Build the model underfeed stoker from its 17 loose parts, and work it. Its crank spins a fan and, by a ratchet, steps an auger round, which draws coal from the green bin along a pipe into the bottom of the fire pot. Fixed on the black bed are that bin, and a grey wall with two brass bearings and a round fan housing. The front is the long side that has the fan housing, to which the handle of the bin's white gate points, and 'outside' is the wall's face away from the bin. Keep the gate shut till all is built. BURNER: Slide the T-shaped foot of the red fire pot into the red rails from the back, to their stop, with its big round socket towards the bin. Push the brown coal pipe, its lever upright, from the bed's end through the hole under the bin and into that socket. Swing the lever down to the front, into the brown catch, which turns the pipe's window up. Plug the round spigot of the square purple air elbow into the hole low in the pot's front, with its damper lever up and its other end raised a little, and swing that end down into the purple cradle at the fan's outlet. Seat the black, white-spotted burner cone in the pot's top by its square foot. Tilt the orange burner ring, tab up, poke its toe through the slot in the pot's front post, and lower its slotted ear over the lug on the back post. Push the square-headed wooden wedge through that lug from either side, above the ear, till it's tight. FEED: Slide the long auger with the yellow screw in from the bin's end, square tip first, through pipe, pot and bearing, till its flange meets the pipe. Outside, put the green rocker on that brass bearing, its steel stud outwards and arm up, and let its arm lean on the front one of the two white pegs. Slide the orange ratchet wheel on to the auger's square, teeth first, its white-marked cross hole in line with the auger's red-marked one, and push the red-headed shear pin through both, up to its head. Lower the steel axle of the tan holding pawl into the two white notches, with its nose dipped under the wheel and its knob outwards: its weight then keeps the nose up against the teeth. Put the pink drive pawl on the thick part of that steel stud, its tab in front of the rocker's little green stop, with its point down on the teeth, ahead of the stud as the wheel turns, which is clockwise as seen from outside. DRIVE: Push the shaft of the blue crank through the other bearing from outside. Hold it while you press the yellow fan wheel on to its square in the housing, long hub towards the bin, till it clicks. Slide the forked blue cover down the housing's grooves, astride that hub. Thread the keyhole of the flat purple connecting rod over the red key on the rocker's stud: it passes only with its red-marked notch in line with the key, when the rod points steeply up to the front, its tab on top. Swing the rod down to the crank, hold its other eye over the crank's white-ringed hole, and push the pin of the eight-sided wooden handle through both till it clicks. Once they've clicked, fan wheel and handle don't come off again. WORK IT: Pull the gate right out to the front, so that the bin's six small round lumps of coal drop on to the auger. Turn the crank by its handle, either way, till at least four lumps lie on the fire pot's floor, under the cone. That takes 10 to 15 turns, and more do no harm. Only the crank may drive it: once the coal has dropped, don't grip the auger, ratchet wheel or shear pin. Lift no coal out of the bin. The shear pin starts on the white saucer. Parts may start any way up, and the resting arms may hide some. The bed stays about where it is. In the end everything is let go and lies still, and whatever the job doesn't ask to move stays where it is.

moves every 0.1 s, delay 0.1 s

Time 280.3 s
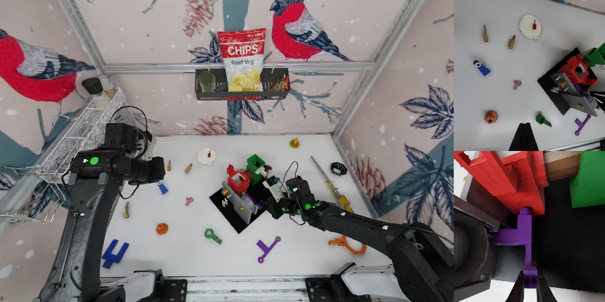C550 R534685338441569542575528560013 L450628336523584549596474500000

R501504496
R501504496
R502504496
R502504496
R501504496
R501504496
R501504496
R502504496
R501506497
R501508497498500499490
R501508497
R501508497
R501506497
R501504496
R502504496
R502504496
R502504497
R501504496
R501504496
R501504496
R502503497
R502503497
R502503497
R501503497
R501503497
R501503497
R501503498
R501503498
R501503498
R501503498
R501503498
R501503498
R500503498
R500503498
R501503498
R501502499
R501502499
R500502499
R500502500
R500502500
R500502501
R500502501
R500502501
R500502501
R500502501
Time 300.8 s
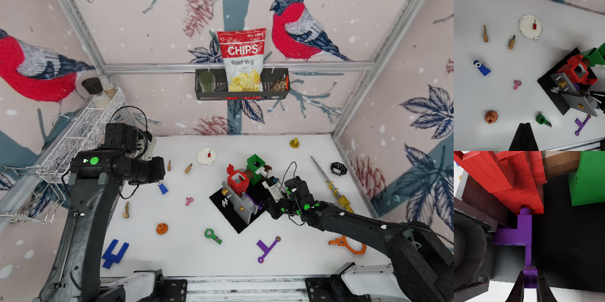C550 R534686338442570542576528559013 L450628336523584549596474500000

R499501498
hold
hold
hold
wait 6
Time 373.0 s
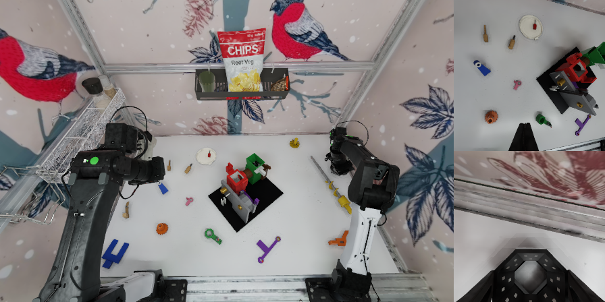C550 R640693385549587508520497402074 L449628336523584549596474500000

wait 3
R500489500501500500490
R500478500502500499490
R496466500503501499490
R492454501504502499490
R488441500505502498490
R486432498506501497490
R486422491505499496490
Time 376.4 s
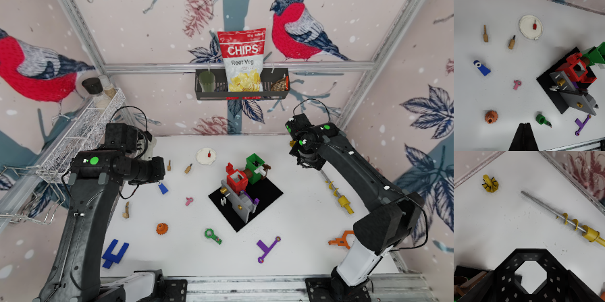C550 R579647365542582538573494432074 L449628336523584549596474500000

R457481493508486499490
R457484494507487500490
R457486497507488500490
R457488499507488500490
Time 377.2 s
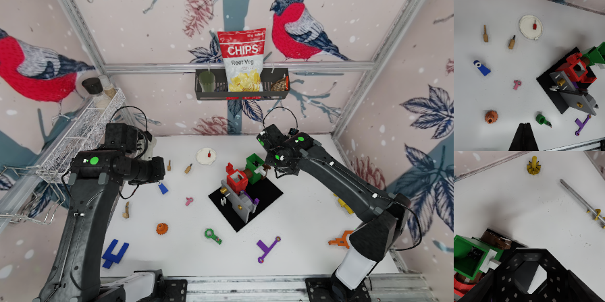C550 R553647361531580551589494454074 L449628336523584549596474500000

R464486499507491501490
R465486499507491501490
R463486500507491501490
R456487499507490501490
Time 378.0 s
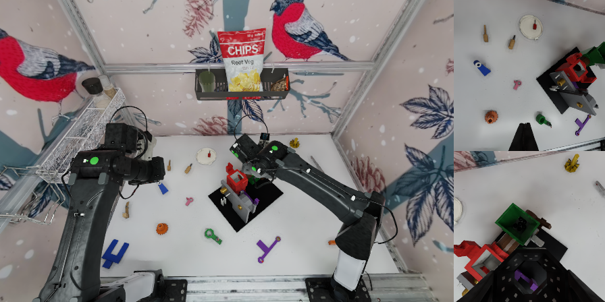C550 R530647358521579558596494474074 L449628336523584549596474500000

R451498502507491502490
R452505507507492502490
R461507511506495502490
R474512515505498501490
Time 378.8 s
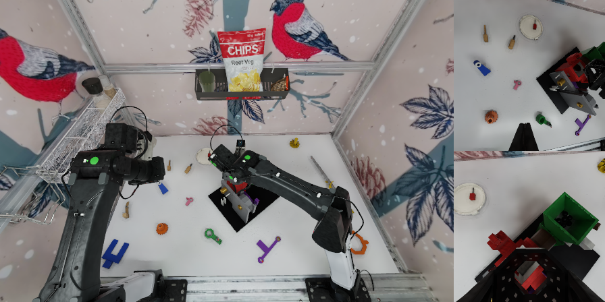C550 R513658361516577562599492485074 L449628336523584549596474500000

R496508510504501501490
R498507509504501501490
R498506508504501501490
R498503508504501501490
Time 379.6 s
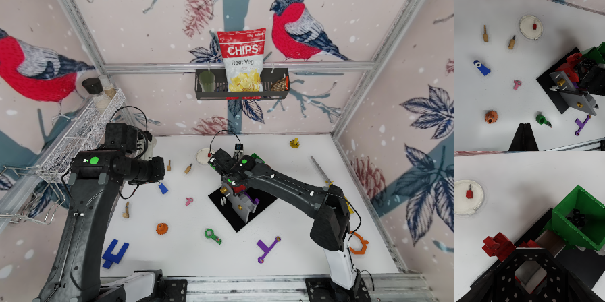C550 R512664363515576563599493485074 L449628336523584549596474500000

R497493502503500503490
R494492501502500504490
R492491501502500505490
R493492500502500505490
R493492501502500505490
R493491501502500504490
R493492501502499504490
R493492500502499504490
R493492501502500504490
R494492501502500504490
R494492501502500504490
R494492501502500504490
R494492500502500504490
R494492500502500504490
R494492501502500504490
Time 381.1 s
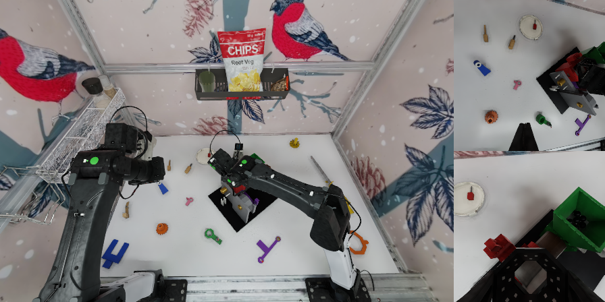C550 R511664363515576563599493485074 L449628336523584549596474500000

R495492501502500504490
R495492501501500504490
R495492501501500504490
R495492501501500504490
R495492501502500504490
R494488501502500505490
R493484502503500506490
R493485502503500506490
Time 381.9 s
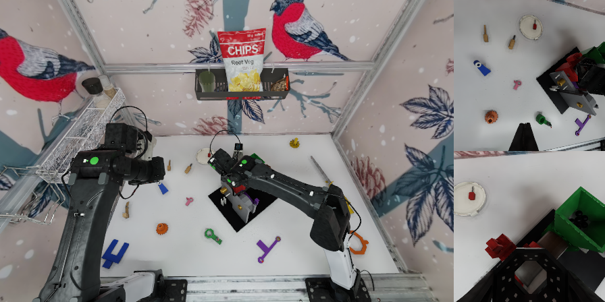C550 R511664363514576563599494485074 L449628336523584549596474500000

R494485503503500506490
R496488502503500504490
R497491501502500503490
R498493500502500502490
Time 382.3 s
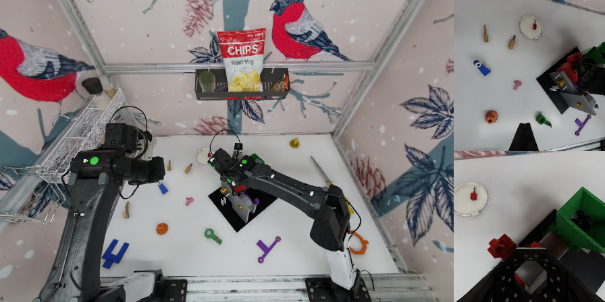C550 R510664363513576563599495485074 L449628336523584549596474500000

R499493501
R499493501
R499493501
R498493500
R498493500
R499493500
R499493501
R499493501
R499493500
R499493500
R499493500
R499493501
R499493501
R499493500
R499493500
R499493500
R500493500
R500493500
R499490501
R499487501502501503490
R499487501502501503490
R499487501502501503490
R499490501
R499493500501500501490
R500494500
R500494500
R500494500
R500494500
R500494500
R500494500
R500495500
R500496500
R501497500
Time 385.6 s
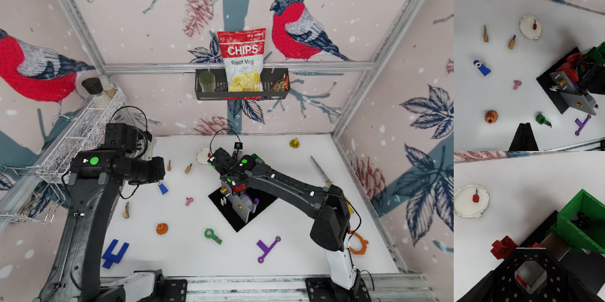C550 R510663364513576564599496485074 L449628336523584549596474500000

R501497500
R501497500
R501497499
R501497499
R501497500
R501497500
R501497500
R500497499
R500497499
R501498500
R501500500
R501503501
R501506501
R501507499
R501510497
R501507495
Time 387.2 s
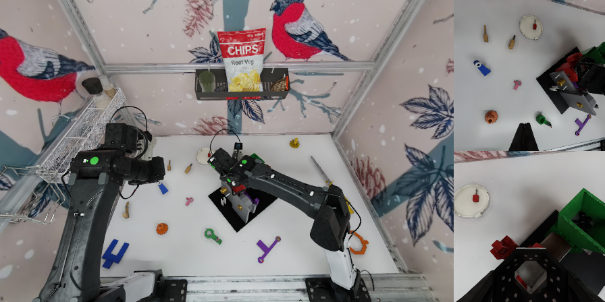C550 R510664364513576564599496485074 L449628336523584549596474500000

R500503493
R499500493
R499501492
R499500493
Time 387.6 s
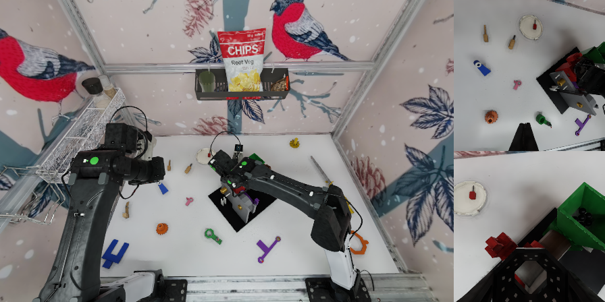C550 R510665363513576563599496485074 L449628336523584549596474500000

R499501494
R500501495
R500501495
R500501494
R500501494
R500501495
R500501495
R500501495
R500501495
R500501495
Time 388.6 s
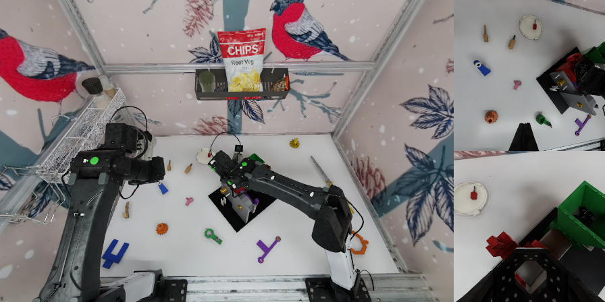C550 R510665363513576564599497484074 L449628336523584549596474500000

R500501495
R499501496
R500501496
R500501496
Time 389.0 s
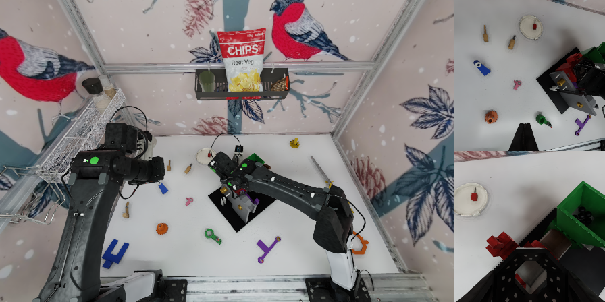C550 R510665362513575565599497484074 L449628336523584549596474500000

R500501496
R500501496
R500501496
R500501497
R500501497
R500501497
R500501497
R500502496498499500490
R500502496496498500490
R500503496493498501490
R499504496490498501490
R499504497487498502490
R499506498485498502490
R500513501485498501490
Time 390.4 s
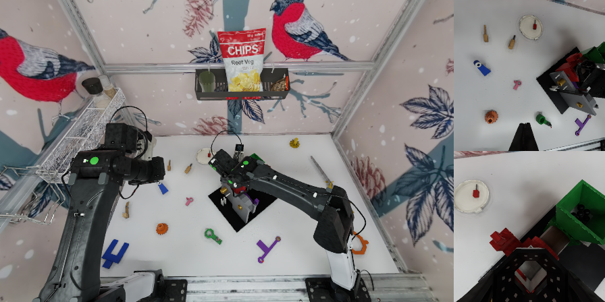C550 R509662360509579560599499486074 L449628336523584549596474500000

R501519506486499500490
R503525510488500498490
R503526511490501498490
R502523511493501498490
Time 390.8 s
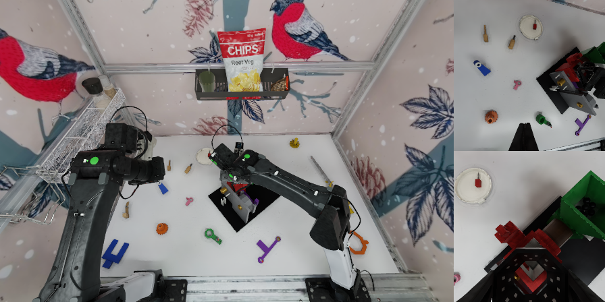C550 R509663360508585552599499487074 L449628336523584549596474500000

R501520511495501498490
R502518510496501498490
R502517511497501498490
R502516511497501499490
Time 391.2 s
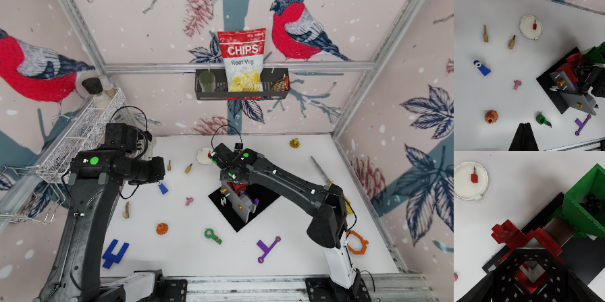C550 R509664360508586551599499488074 L449628336523584549596474500000

R502516511497501499490
R502516511
R502516511
R502516511
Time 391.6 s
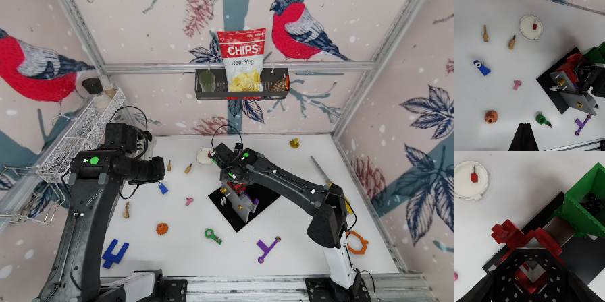C550 R509664360507586550599499487074 L449628336523584549596474500000

R502514509
R500510506
R499509503
R499509503
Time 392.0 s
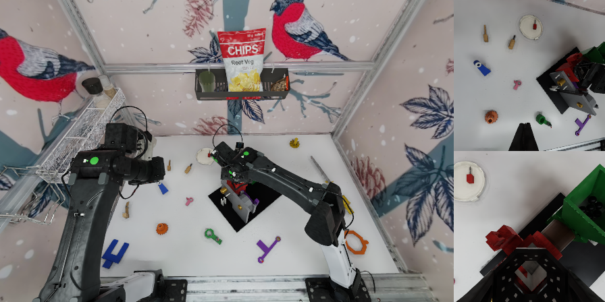C550 R510666362508587549599498487074 L449628336523584549596474500000

R499509503
R500509502
R499509502
R499509502
R499509502
R500509502
R500509502
R500509502
R500500502503500499490
R500490502506500500490
R501484503510501500490
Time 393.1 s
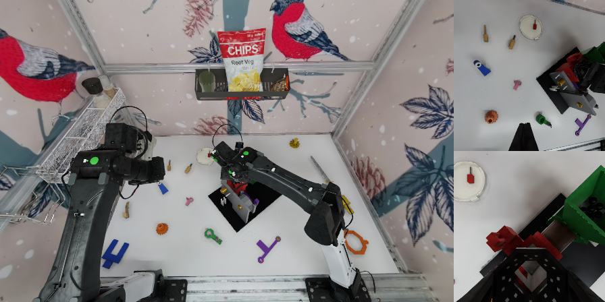C550 R510666362508586550599498487074 L449628336523584549596474500000

R502478503514501499490
R504473503517502499490
R505468503518502498490
R505467503517502499490
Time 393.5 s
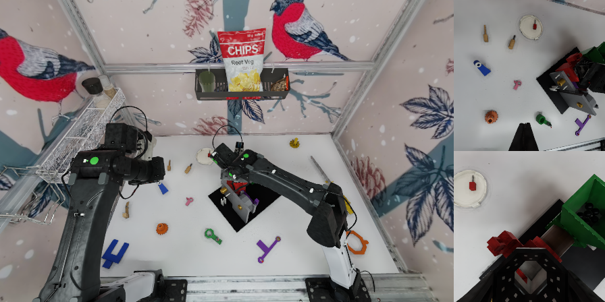C550 R510665363510582557599498486074 L449628336523584549596474500000

R505466503516502500490
R504467502513502501490
R501467500511501503490
R500473499509500503490
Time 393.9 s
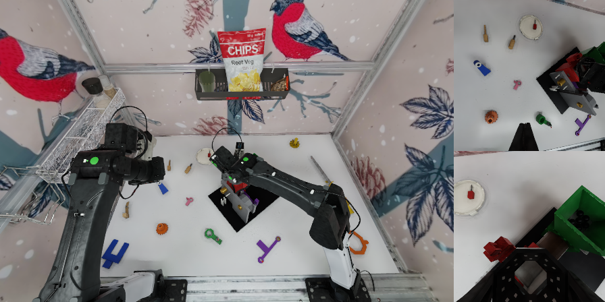C550 R511664364513578561599496484074 L449628336523584549596474500000

R500477499507500503490
R500481498506500502490
R500482499505500502490
R500485499504500502490
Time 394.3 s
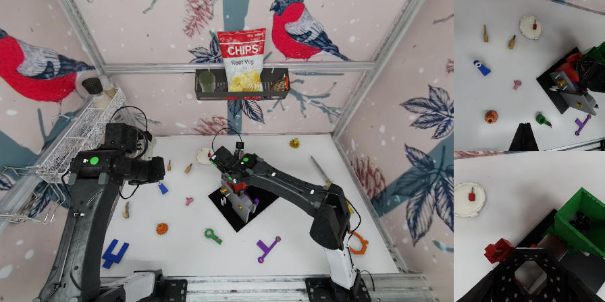C550 R511664364513577562599496484074 L449628336523584549596474500000

R499488499503500501490
R499488499503500501490
R499488499503500501490
R499488499503500501490
R499488499503500501490
R499488499503500501490
R499489499503500501490
R499489499503500501490
R500489499503500501490
R500489500503500501490
R501490500
R500489500
R500489500
R500490500
R500490500
R500490500
R501485500503501502490
R502481500504501503490
R501481500504501503490
R501483499504500503490
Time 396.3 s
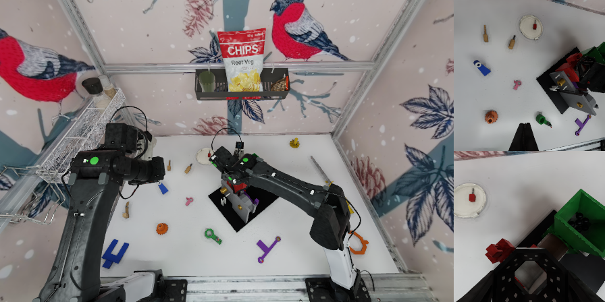C550 R511663364513577563599496484074 L449628336523584549596474500000

R500488499502500502490
R500494499
R499498500501500501490
R499498499
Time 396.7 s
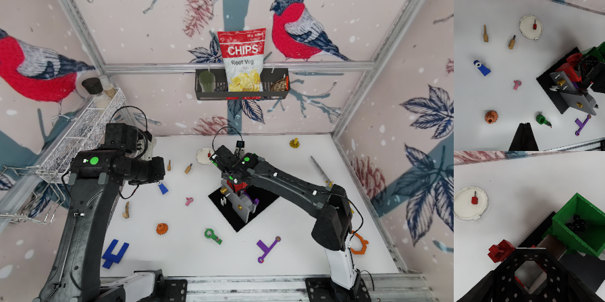C550 R511662364513576563599497484074 L449628336523584549596474500000

R499498499
R499498499
R499498499
R499498500
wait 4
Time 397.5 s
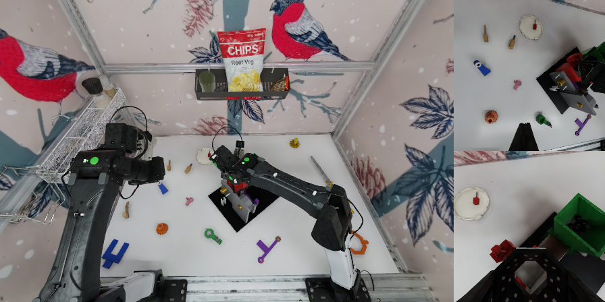C550 R511662365512576564599498484074 L449628336523584549596474500000

R501500499
R501502498
R500504498
R499505498
R499505499
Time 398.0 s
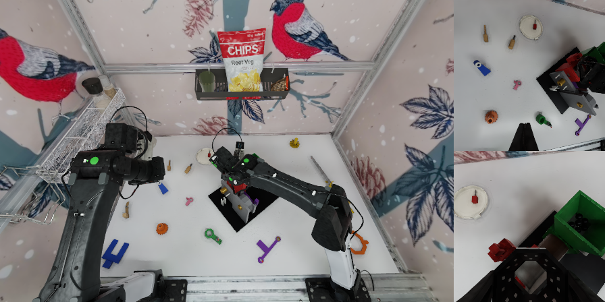C550 R511663364512576564599497485074 L449628336523584549596474500000

R499505499
R499503498
R499502497
R499500494
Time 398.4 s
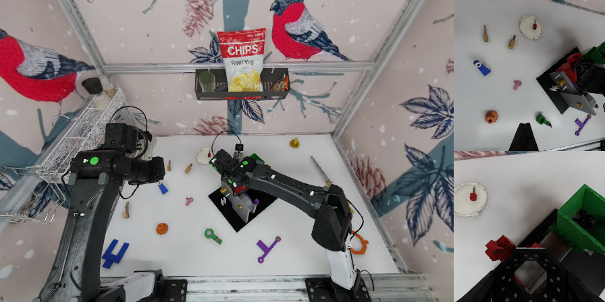C550 R511665364512576564599497485074 L449628336523584549596474500000

R499500492
R499500493
R500500494
R500500495
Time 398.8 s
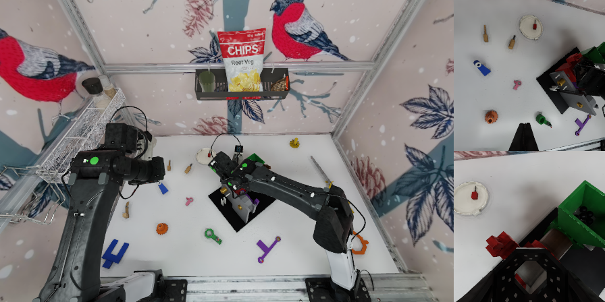C550 R510665362512575565599497485074 L449628336523584549596474500000

R500500495
R500500495
R500500496
R500500496
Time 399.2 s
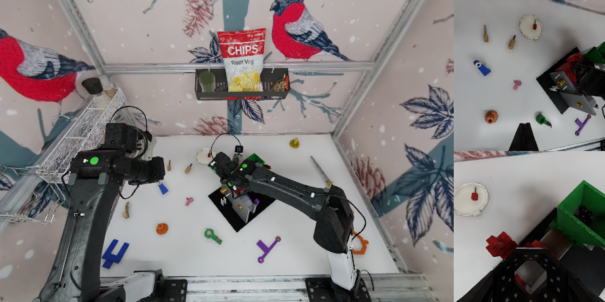C550 R510665362512575565599497484074 L449628336523584549596474500000

R500500496
R500500496
R500500496
R500501496
R500501496
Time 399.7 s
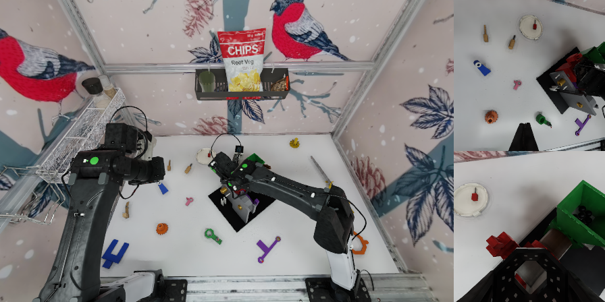C550 R510665362512575565599498484074 L449628336523584549596474500000

R500501496
R500502497
R500502497
R500502496496498500490
R500503496494498500490
R500504496490497500490
R499505496486497501490
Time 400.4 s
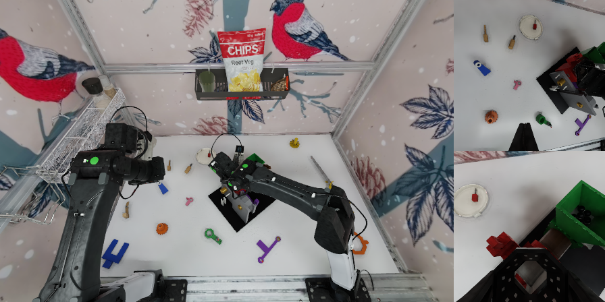C550 R510665362512575565599499483074 L449628336523584549596474500000

R499507498484497502490
R500514501483498501490
R502523504485499499490
R504529507486500497490
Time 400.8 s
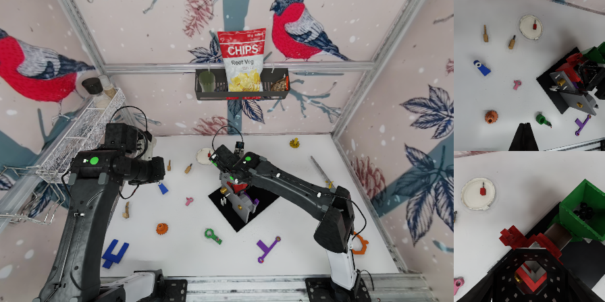C550 R509661360506582557599502486074 L449628336523584549596474500000

R504529507489500496490
R502525507492500497490
R501520507495500498490
R501517507496500498490
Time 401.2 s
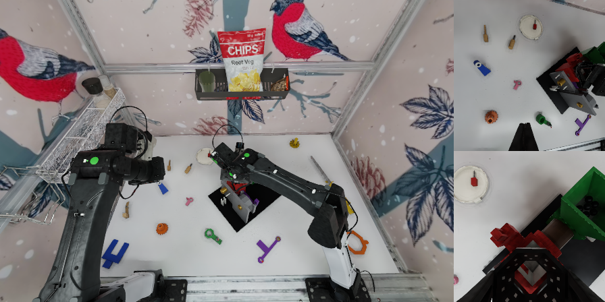C550 R509664360507585552599500486074 L449628336523584549596474500000

R501517508496500498490
R501517508496500498490
R501516508496500498490
R502516508497500498490
R501516509497500498490
R501516509497500498490
R501516509497500498490
R502516509497500498490
R502516509497500498490
R501514507497500498490
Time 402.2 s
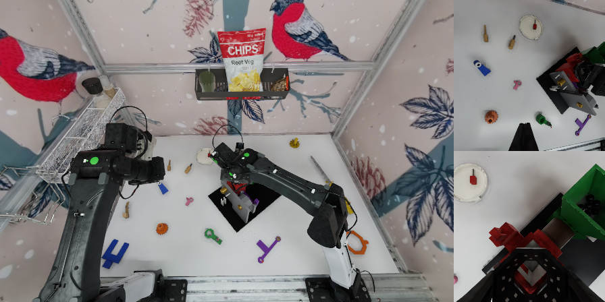C550 R510665361508586551599499486074 L449628336523584549596474500000

R499511506
R499510505
R499510505
R500511504
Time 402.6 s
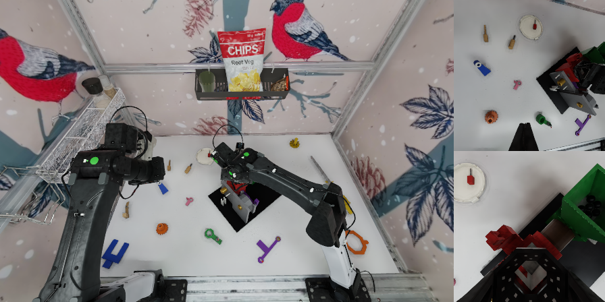C550 R510665361508586550599499486074 L449628336523584549596474500000

R500511504
R500511504
R500511504
R500511504
R500511504
R500511504
R500511504
R500501505502500499490
R501491506505500500490
R501486506509500500490
R502482507512501499490
R505478508515502499490
R504474507516502499490
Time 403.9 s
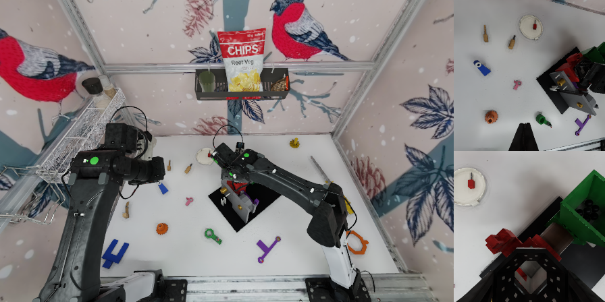C550 R511665362509584554599499485074 L449628336523584549596474500000

R502473506516501499490
R501473506514501500490
R501478505511501500490
R502483504508501501490
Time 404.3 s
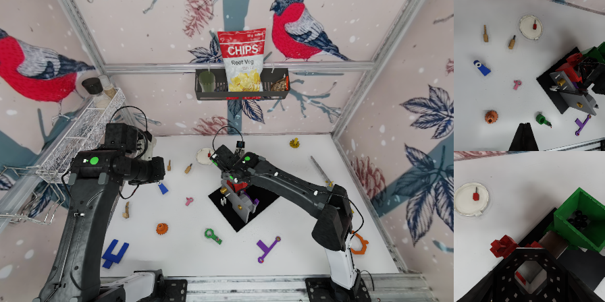C550 R511661363511578562599498484074 L449628336523584549596474500000

R502489502505501500490
R501494501504500500490
R501496501503500500490
R501499501502500500490
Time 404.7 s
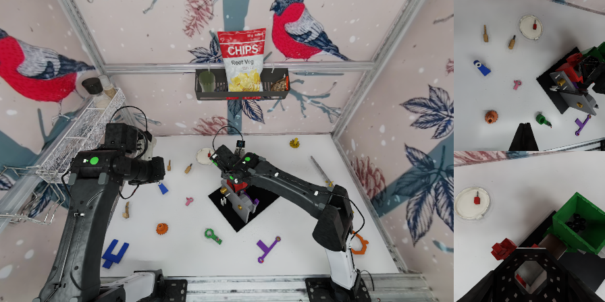C550 R511661364511577563599498484074 L449628336523584549596474500000

R500499501501500500490
R500498502
R500498502
R500498502
R500498502
R500498502
R500498502
R500498502
R500498502
R500498501
hold
